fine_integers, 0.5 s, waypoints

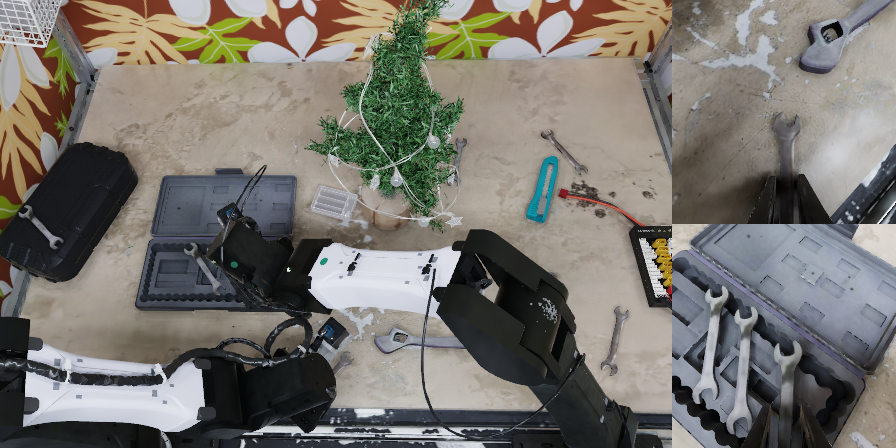R 275 168 51, 53 36 -77, 59 -80 3, 21. L 108 59 14, 40 -42 -81, -69 -72 3, 13. Camera -119 1 853, 50 5 -86, 2 -100 -4
27546,16830,5104,-26441,-8856,-9742,2080,10830,5931,1433,25776,-10186,8102,1259

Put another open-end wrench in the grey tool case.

27708,17503,5247,-26029,-8859,-9871,0,10645,7064,292,26228,-10511,7806,0
